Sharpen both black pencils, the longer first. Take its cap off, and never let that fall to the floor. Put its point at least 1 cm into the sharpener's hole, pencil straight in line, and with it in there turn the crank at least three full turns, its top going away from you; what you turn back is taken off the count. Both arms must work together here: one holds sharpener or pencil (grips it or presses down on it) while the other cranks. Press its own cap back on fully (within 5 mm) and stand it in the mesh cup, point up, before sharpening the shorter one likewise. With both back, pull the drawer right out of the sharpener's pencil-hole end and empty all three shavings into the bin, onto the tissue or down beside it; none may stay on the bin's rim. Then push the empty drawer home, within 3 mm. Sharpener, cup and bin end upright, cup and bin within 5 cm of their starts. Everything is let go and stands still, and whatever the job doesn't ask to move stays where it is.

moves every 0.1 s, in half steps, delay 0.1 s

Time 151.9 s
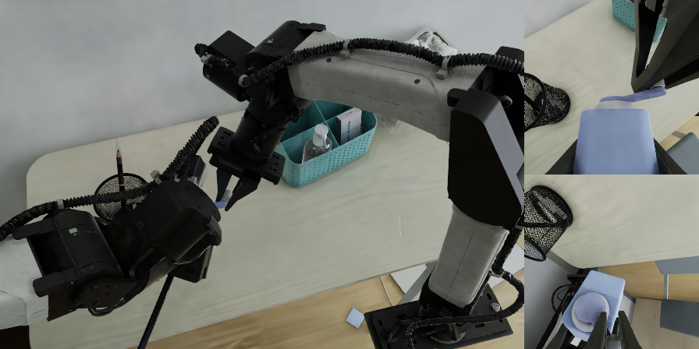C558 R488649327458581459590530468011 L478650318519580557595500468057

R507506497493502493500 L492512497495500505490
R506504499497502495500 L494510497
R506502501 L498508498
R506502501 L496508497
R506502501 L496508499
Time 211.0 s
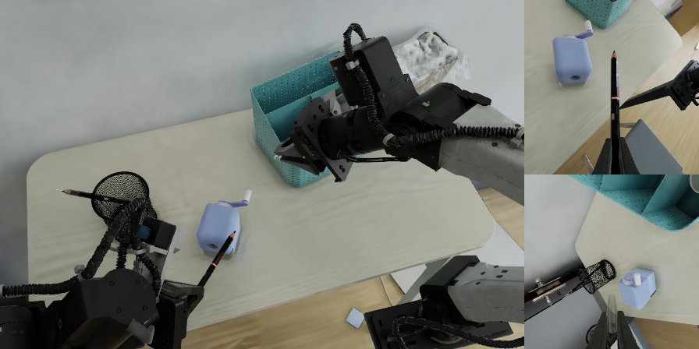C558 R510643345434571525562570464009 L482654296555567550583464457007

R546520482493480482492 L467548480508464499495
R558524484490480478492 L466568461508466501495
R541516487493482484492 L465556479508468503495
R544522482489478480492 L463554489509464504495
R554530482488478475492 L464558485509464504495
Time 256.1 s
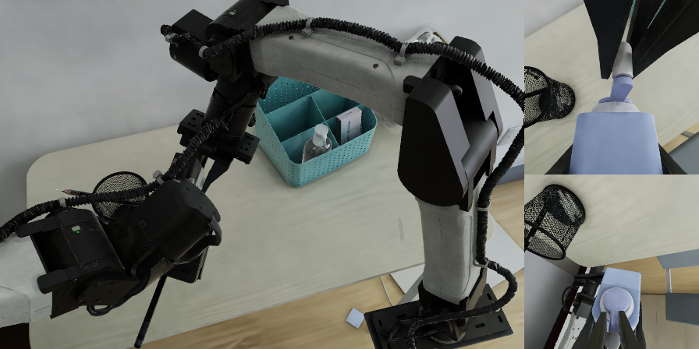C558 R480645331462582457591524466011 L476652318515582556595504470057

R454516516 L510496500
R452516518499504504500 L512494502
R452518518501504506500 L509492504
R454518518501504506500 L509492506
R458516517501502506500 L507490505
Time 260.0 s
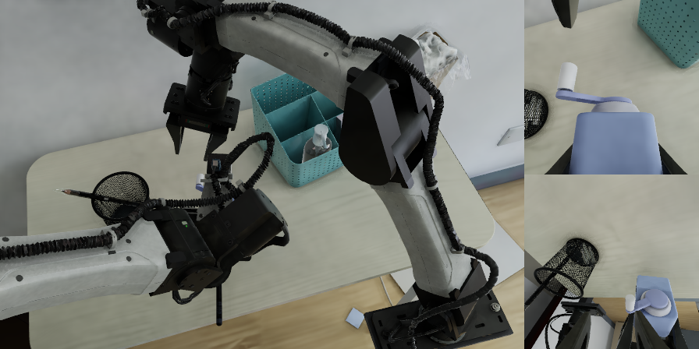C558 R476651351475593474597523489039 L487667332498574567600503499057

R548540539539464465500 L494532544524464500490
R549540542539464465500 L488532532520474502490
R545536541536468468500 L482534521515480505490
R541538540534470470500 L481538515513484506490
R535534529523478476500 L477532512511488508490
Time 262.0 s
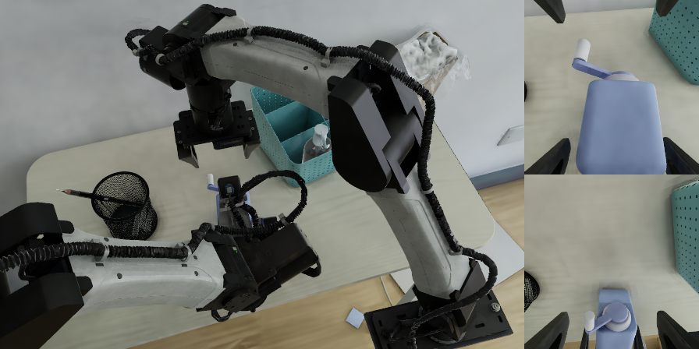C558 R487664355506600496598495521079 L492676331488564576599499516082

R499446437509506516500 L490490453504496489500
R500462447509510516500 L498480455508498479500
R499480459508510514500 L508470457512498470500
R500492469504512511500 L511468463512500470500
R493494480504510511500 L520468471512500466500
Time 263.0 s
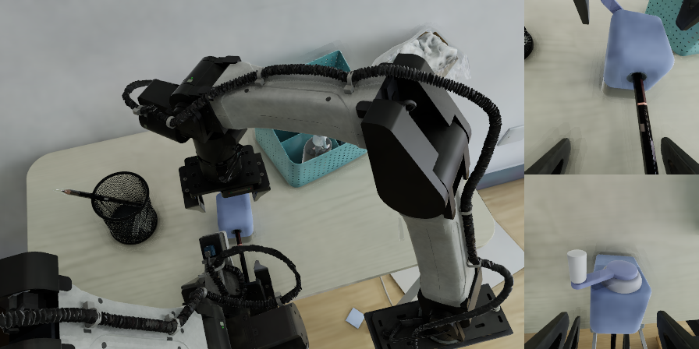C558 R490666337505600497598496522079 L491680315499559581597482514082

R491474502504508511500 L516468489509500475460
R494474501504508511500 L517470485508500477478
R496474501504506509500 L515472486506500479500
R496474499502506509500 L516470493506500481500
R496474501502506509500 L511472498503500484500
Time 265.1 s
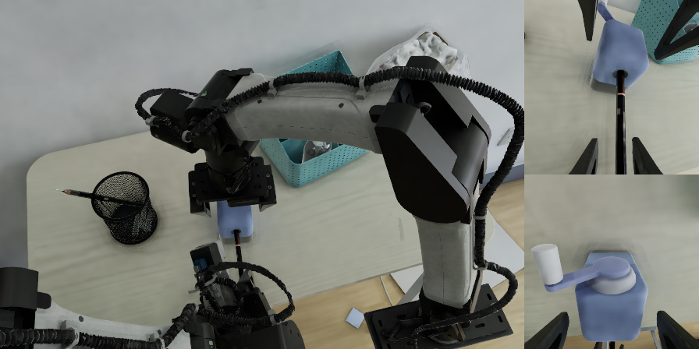C558 R492669336502600498599498511079 L494675311508554584593467512031

R492530509 L508510501
R497522508 L509512504
R497512508500502500492 L506514503501502504492
R499510506500502498492 L504514503501502506492
R501510504498502498484 L504514503501500506484
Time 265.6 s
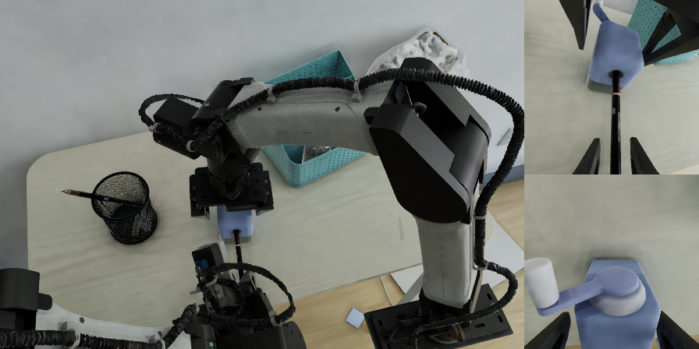C558 R491672336499600500599501510074 L495675311509553584593465511025

R501510504498502498484 L500516502501500506485
R501508504498502498484 L502514502501500506488
R502508502498502498485 L504504501500500502493
R502508502498500498488 L504500501500500500494
R502508502498500498492 L504500501498500500495
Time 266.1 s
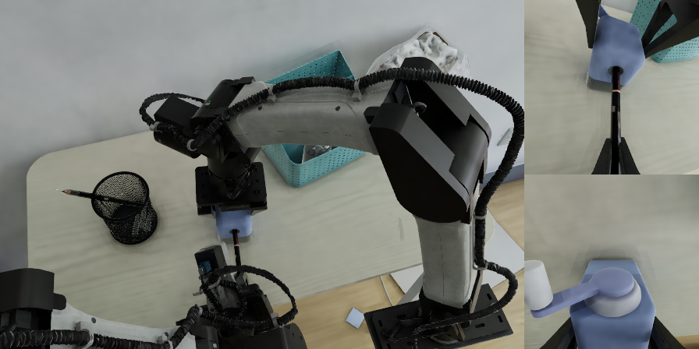C558 R491672336499600500600501510056 L495676312508552585594468511007

R500508500498500498492 L504502501498500500495
R500508500498500498492
R500508500
R502508500
R500508500
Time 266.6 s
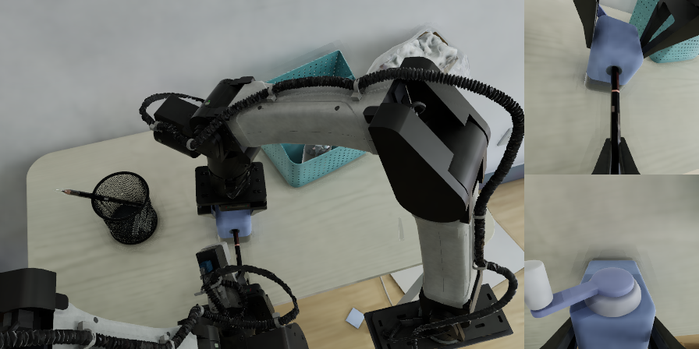C558 R491672336499600499600501509056 L495676312508552585594468511007

R500508500
R500508500 L501502482
R500508500 L504504466
R500508500 L507504450
R500508500 L509504441
R502508500 L507504440
R500508500 L506502444
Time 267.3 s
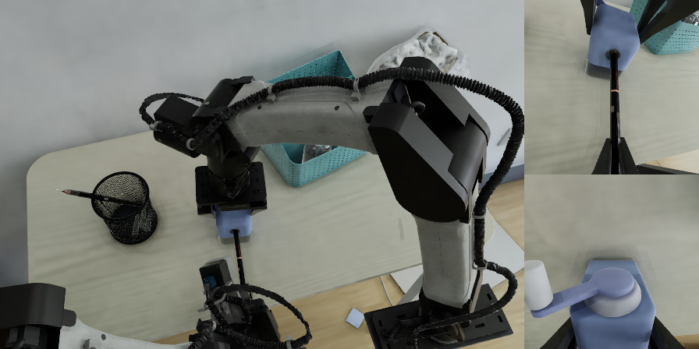C558 R491672336499600499600501510056 L497677305508553585594469510007

R500508500500500498524 L503500462
R500508500500500498524 L494500479
R500504500500500498516 L480502498503494505495
R498488502 L478504500503496507495
R498484502 L479502502503496507495
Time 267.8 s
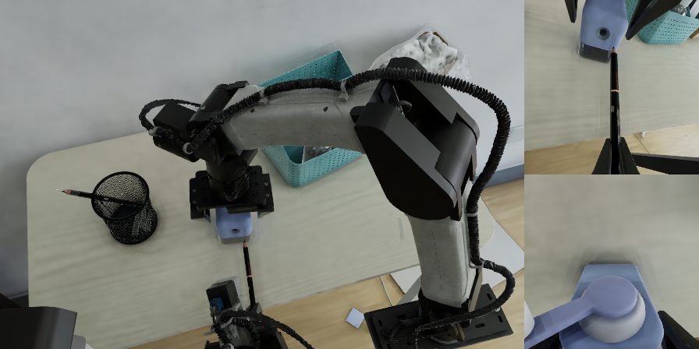C558 R491675336502600498600498510079 L500677299511553584593465509007

R498484502 L481502503503496505495
R498458502 L483500503503496505495
R498434502 L487500504
R515402497504500503492 L491476504
R536384490502500502492 L493452503
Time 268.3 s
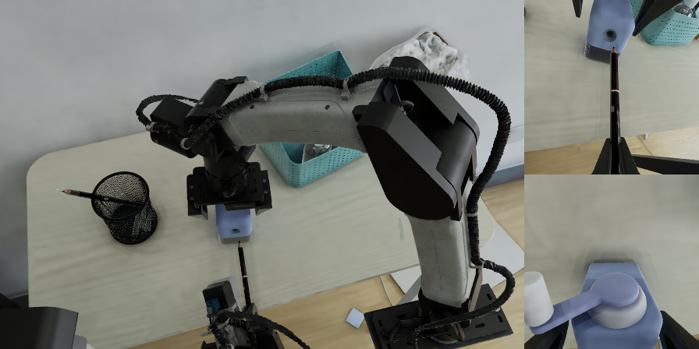C558 R490674337501600498600499509079 L498677299509554584594467511007

R571400479498502500484 L491428504500508500495
R590424474496502497484 L492406509499514494495
R603452468495500495484 L488396510498520491495
R583480467492498490484 L484432507496518499495
R581486466492496490484 L480458507493524503495
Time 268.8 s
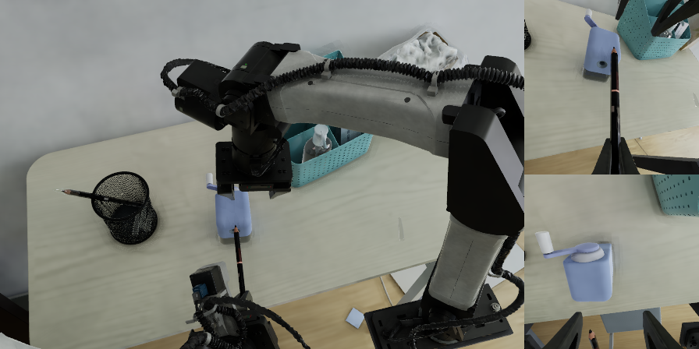C558 R501656335497600501600503505051 L496663300514552585593464507007

R583488469493496495484 L479470506491530504495
R600484464493496495484 L476462510490536500495
R577482469492494497489 L499458506491530492495
R574484471492494497495 L510456502492534488495
R582494472491494496500 L508462501492538490495
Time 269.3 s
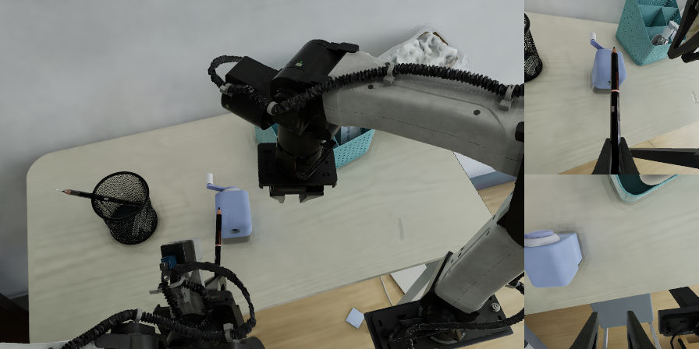C558 R514653333498600500600502503025 L488657303520555581595470497007

R601496470489496494500 L495458505490542490495
R578492472491494496500 L508460501492536486495
R575498481488492498500 L513456498494538487495
R579508490486494497500 L511460498494542489495
R596514497485496495500 L502452502492544486495
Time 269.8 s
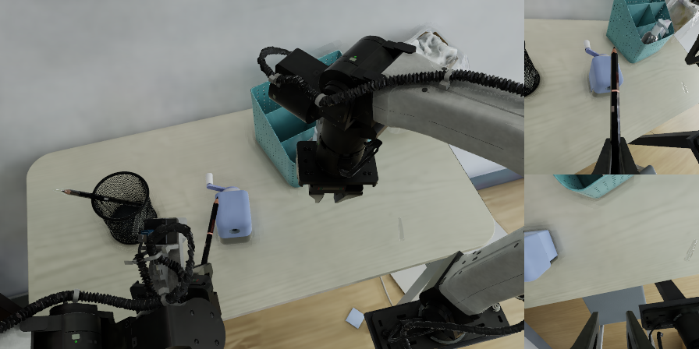C558 R528652332498600498600502499024 L483651305531559575594469485007

R569508488488492498500 L509456498494538487495
R558516496488490500500 L510460492496544489495
R558528507486492499500 L506464489493546493495
R568538519484496499500 L497452495494548491495
R548532513486494499500 L506456489496542489495
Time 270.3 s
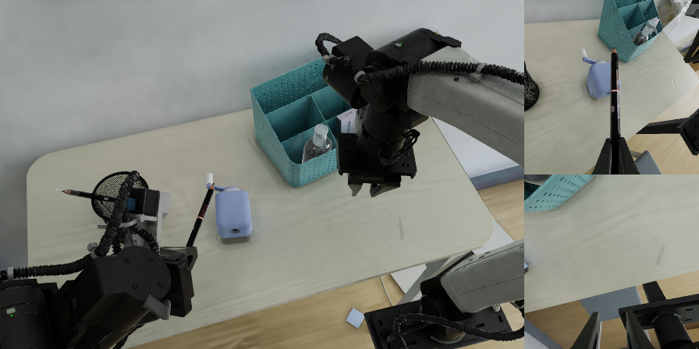C558 R541655336499600493600501494024 L479646309542561567591466475007

R544540502487490502500 L515450484498546487495
R552548493487490502500 L519440487501548484495
R563556487487494502500 L516426493502546480495
R545542490491494502500 L520428491506540481495
R533538488493490503500 L534436490508538481495
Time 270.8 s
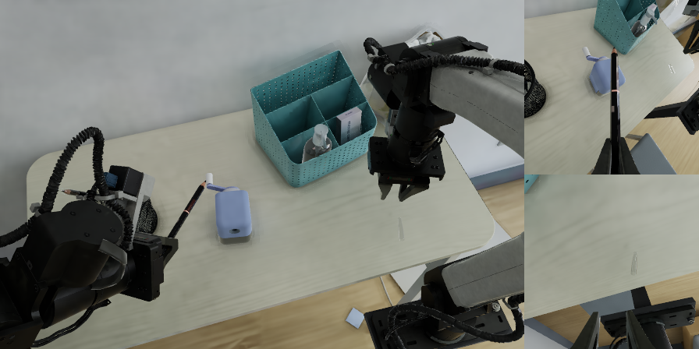C558 R555663337499599485599499488024 L473643311550566556587464465007

R527538487495490503500 L540446493510532481495
R530540483495492503500 L538448501510526481495
R525536484495492503500 L538448505510522481495
R516524489497490504500 L536448505510520481495
R510522492500490502500 L534448502511520482495
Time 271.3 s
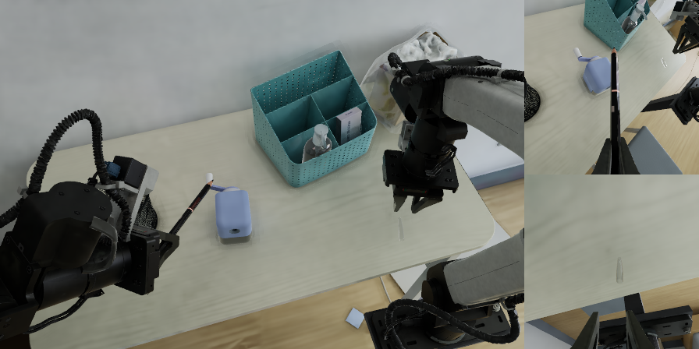C558 R561669336498598483599500488024 L474642311554567550584463459007

R505524493498492502500 L533448500511518482495
R504526491498492502500 L531450500513516482495
R501526492498494502500 L531450500513516482495
R502528490496494501500 L529450499511516482495
R502528490496494499500 L528452501511514482495
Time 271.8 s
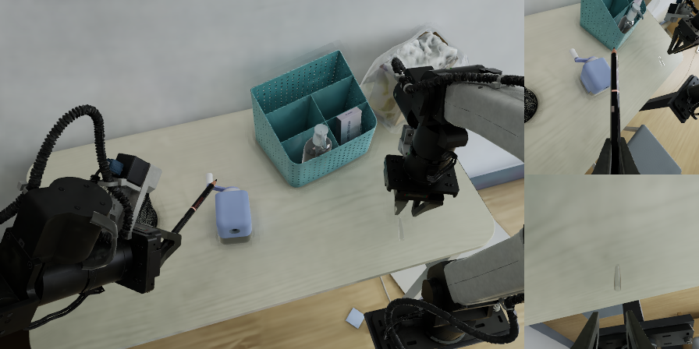C558 R562672336498599484599500489024 L475641311556567549582463457007

R502522490496494501500 L524458502511510484495
R502516490496494501500 L518468503510506488495
R502512490496494499500 L509476504508502491495
R502510488494494499500 L506484503505500493495
R503510486494494501500 L504492503
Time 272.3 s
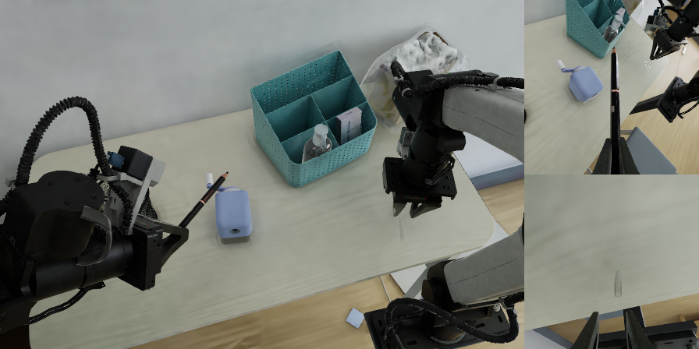C558 R562674336498599485599501489024 L478636311563561548577459451007

R503510486494494501500 L502498500
R502508488494494499500 L498502500
R501506494 L498504500
R501502496 L496504499
L498504500
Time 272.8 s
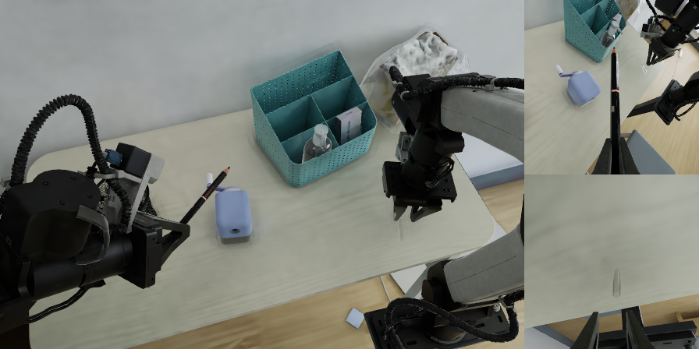C558 R562675335498598482600500491024 L479635311564559549576459450007

L498504500
L498504500
L498504500
L498504500
L498504500
R503516496500504500500 L497502495502496498495
R505530495500508500500 L497502493505494495495
R505536495502508500500 L495502493507492495495
R503532505504508501500 L498510502505492497495
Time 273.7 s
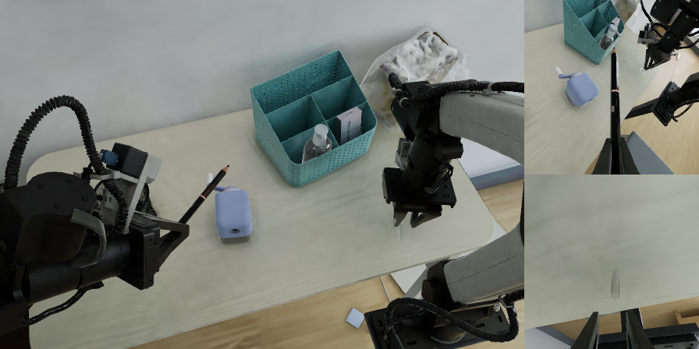C558 R563678333498598480600500492024 L478633311565557550576458450007

R500528510506506501500 L502516513502492500495
R500524512504506501500 L503516517502494500495
R500516512504506501500 L503520515502494502495
R500516510504506501500 L502522513499494504495
R500516510504506501500 L498526510499496506495
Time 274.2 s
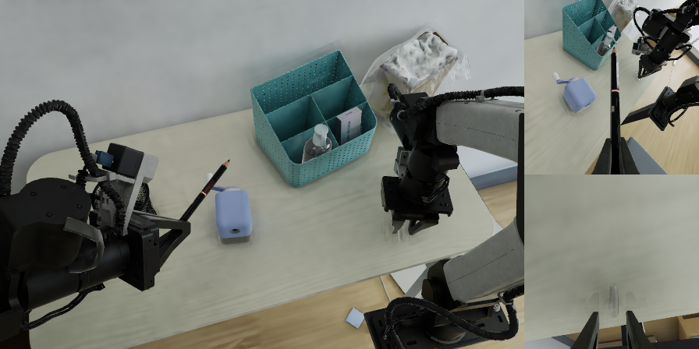C558 R563683332498598481600500491024 L479632311566554553575457450007

R501520506502506500500 L499526508497496506495
R501518506502506500500 L499526508497496506495
R501512508502506500500 L499526506497496506495
R499508508502506500500 L497522506499496504495
R499504508502506500500 L495514503
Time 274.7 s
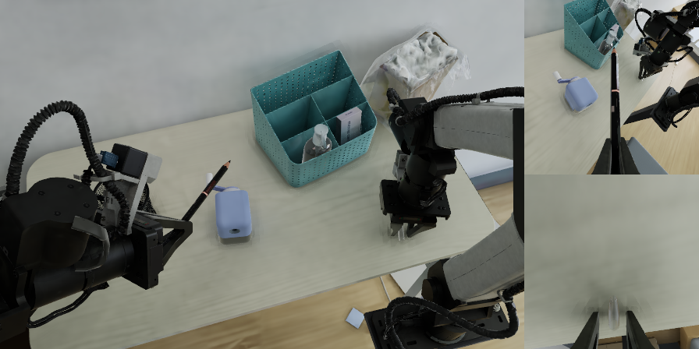C558 R563685332498598481600500491024 L480633312565555553576457451007

R499502506 L498504502
R499502506 L500498502
R499502506
R499502506
R499502506
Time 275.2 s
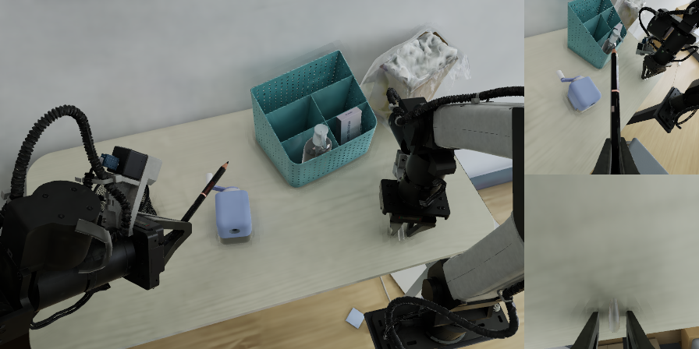C558 R563685333498598482599500490024 L479635312564555554577458452007

R499502504
R499502504
R499502504
R499502504
R499502504
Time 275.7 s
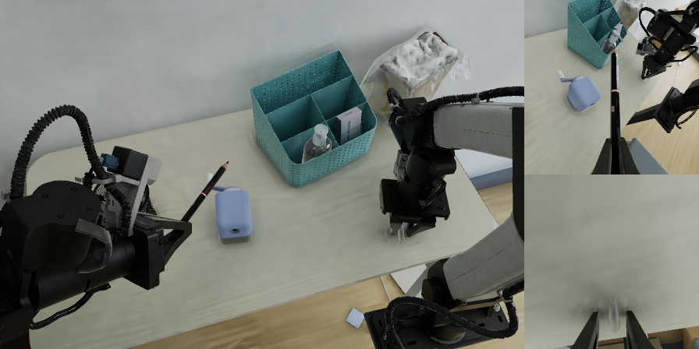C558 R563685333498598482599500489024 L479635312564555554577458452007

R499502504502500500495
R499502504502500500495
R499502504502500500490
R499502504500498500490
R500502502500498500492
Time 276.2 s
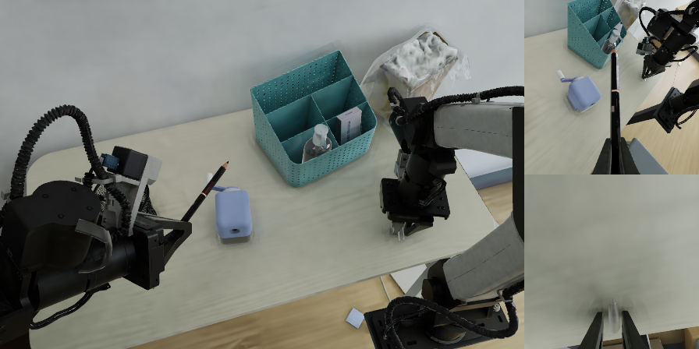C558 R563685333498598482599500488015 L479635312564555554577458452007

R498498502500498500494
R498498500500498502495
R498498500500498502495
R498498500500498502495
R498498500500498500505
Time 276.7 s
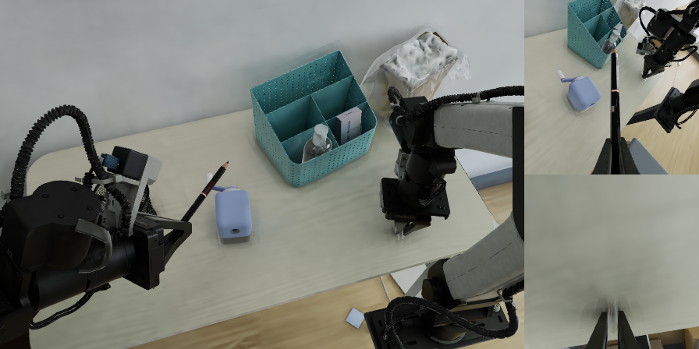C558 R563685333498598482599500488009 L479635312564555554577458452007

hold
hold
R498474500
R498452500
R491426502501500504500
R485404503503502507500
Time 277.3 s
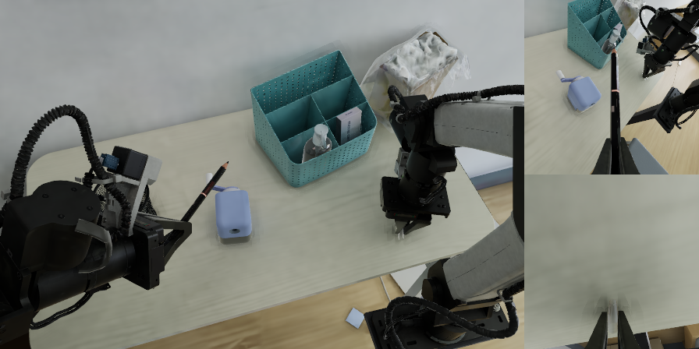C558 R563685333498598482599500488010 L479635312564555554577458452007

R459400501505508517500
R434404494505512527500
R412412492505518538500
R397414495506520544500
R392414502508524546500
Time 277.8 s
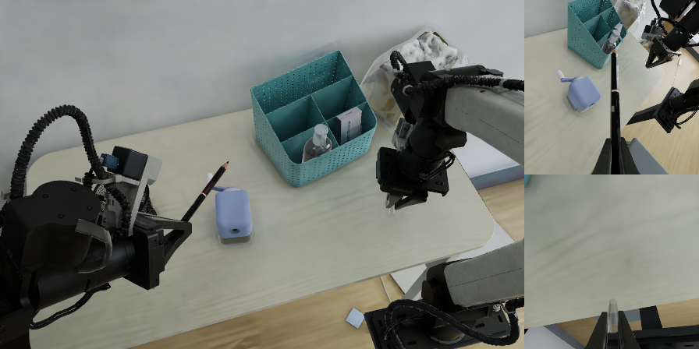C558 R556670338488599490598510484010 L479635312564555554577458452007

R389414508509524549500
R388412512513526549500
R387410518515526552500
R383406527520526555500
R382402533522526555500
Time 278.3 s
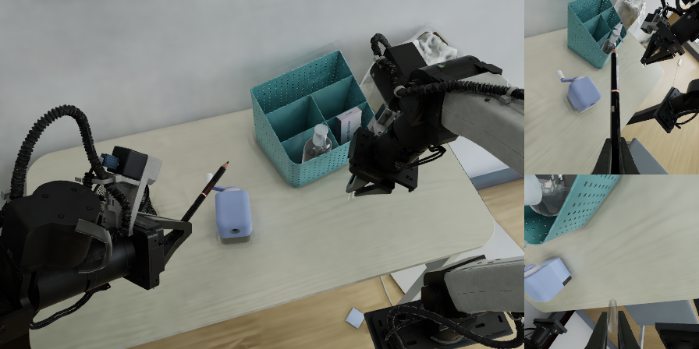C558 R536658339462592500589536471010 L479635312564555554577458452007

R379400537524526555500
R381396539524526557500
R381394541526526558500
R383392539526526558500
R390398535524526555500
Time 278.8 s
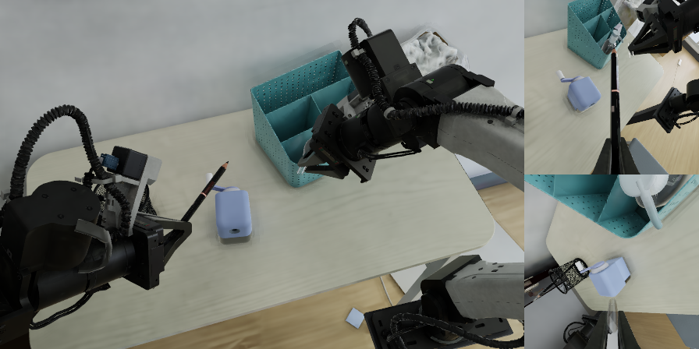C558 R516647344440578516571561465010 L479635312564555554577458452007

R400404532523526553500
R431424524519522540500
R454436516517516530500
R472448509516512521500
R478456500516508515500
